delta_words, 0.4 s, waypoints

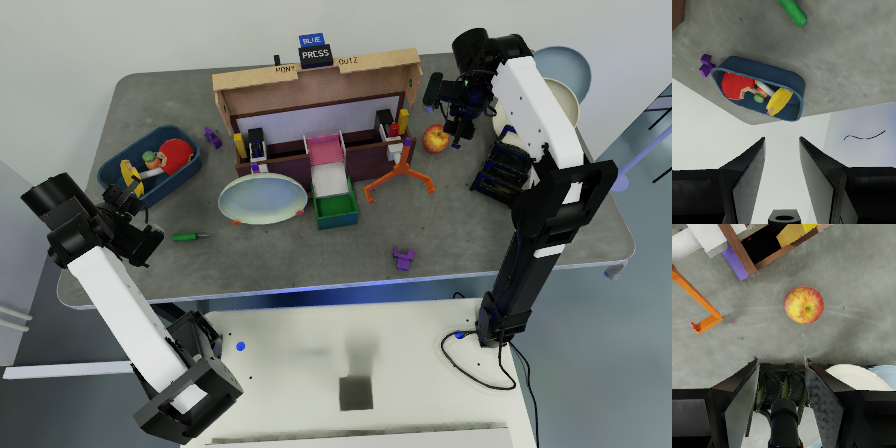R 262 620 576, 5 95 31, 35 -31 89, 38. L -416 596 351, -30 71 64, -63 36 -69, 30. Camera 819, -1 88 47, 100 1 0

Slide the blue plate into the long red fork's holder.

R right 133 down 76 near 65 tipnear 18 cw 10 tipleft 4 open 1 L right 0 tipaway 0 close 1
